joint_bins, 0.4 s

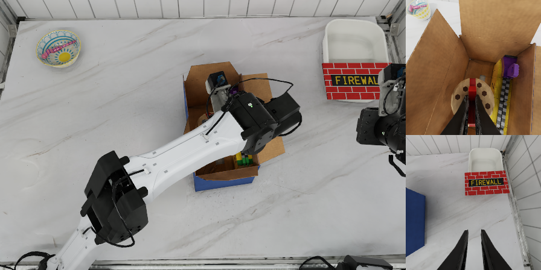R joints -7 66 60 -45 -1 -2, 314 -339 198, 63 -5 -78, -7 -100 1, 24. L joints -57 132 125 -80 -39 -76, 339 -23 133, 55 31 -78, 36 -92 -11, 12. Camera -7 6 846, 40 0 -91, -1 -100 0

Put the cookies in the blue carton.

128 128 128 128 128 128 66 128 128 106 148 127 128 0
